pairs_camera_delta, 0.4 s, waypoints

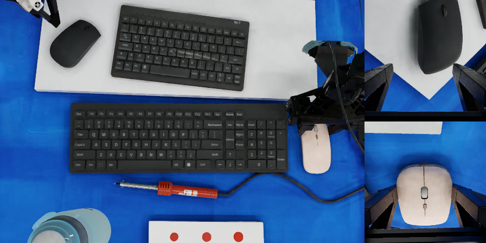R 267 16 770, -5 45 89, 100 -1 5, 53. L -257 -200 725, 36 46 81, 72 41 -56, 61. Camera 764, 5 -20 -98

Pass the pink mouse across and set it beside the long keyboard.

R: position x=+1 y=+1 z=+4 rotation rx=+0.5 ry=-0.1 rz=-0.3 grip=+9 | L: position x=+0 y=+1 z=+0 rotation rx=-0.1 ry=+0.0 rz=+0.0 grip=+1
